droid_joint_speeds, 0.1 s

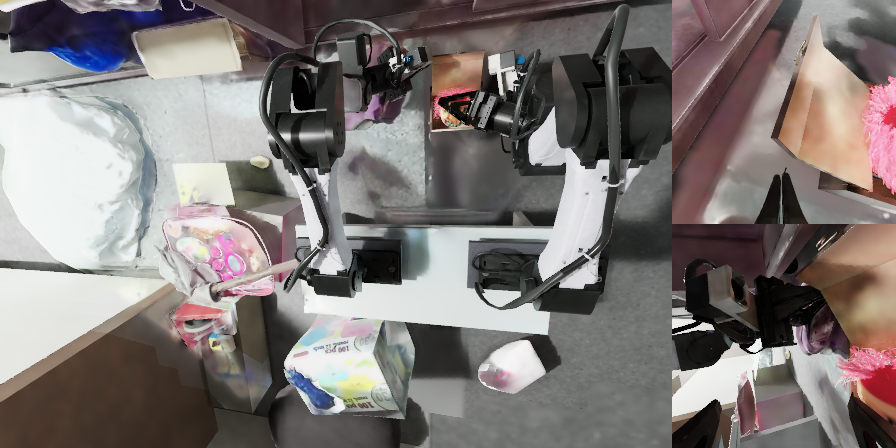R joints 0 161 40 76 -65 50, 306 -25 170, 32 90 -28, -10 -27 -96, 91. L joints -1 162 72 21 53 62, 397 35 93, 21 -80 -57, -96 -27 2, 0. Camera 280 -3 958, -27 29 -92, -7 -96 -28

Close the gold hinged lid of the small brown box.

[-0.17, 0.54, 0.22, 0.23, -0.16, -0.30, 0.00, -0.14, 0.00, 0.04, 0.01, 0.00, -0.07, 1.00]
